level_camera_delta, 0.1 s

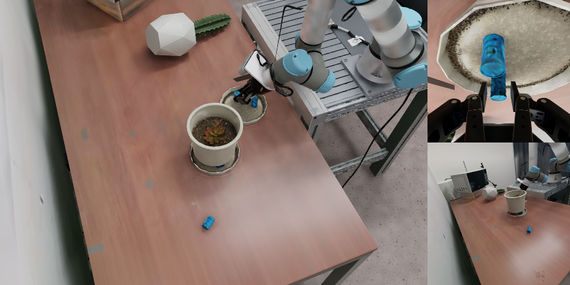R 90 1121 924, -52 81 27, -46 0 -89, 35. Camera 1153, 0 84 54, 100 0 0

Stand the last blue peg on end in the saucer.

R515466490500499500501
